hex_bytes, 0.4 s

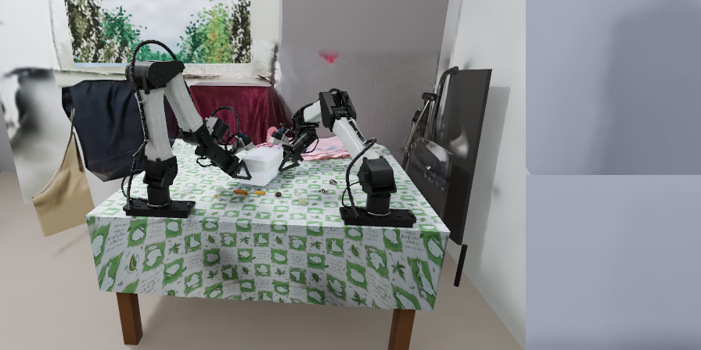R 60 413 1312, -71 63 -32, -38 4 92, 61. L -64 401 1185, 68 65 34, 45 -1 -89, 62. Camera 440, 0 32 95, 100 0 0

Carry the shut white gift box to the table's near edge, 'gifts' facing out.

A036E17C568485582563A9718A961B6D28E2999606
